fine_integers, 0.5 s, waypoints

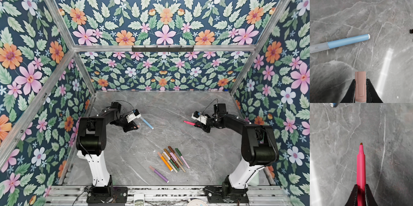R 384 -208 73, 33 60 -73, 92 -38 10, 14. L 379 188 54, 11 -67 -73, -89 -39 23, 14. Camera -113 57 903, 64 1 -77, 0 -100 -1
38433,-20754,7349,-21688,-15164,-9441,1391,37892,18778,5415,21393,-12775,6275,1411

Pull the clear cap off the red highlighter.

42584,-28128,6809,-23173,-11330,-9866,0,44075,26180,6390,23352,-10911,9404,0
